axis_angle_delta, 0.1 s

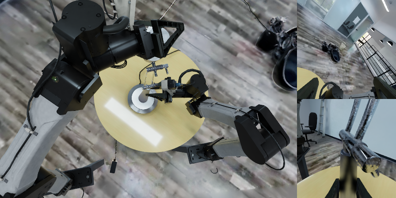R 291 -64 188, 15 99 -1, 98 -15 12, 27. L 336 -88 488, 37 -93 -6, -67 -31 68, 92. Camera 97 21 775, 26 -13 -96, -18 -98 8

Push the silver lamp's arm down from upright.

right position: 1.6 -0.8 -0.4; rotation: 0.07 0.75 -0.65 7.9; gripper: 0.0
left position: -6.9 -1.0 2.0; rotation: -0.31 -0.02 -0.95 8.0; gripper: 9.2
